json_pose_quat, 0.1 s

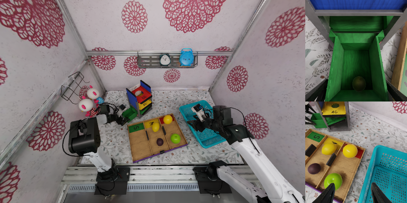R 262 -188 230, 59 49 -65, 64 -77 1, 60. L 400 289 53, 51 -55 -66, -74 -68 -1, 91. Camera -61 61 800, 64 0 -77, -1 -100 0
{"right": {"position": [0.262, -0.188, 0.230], "rotation": [0.140, -0.852, -0.312, -0.396], "gripper": 0.060}, "left": {"position": [0.400, 0.289, 0.053], "rotation": [0.162, 0.834, -0.368, 0.379], "gripper": 0.091}}

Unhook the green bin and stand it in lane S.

{"left": {"position": [0.404, 0.283, 0.041], "rotation": [0.162, 0.836, -0.366, 0.374], "gripper": 0.092}}
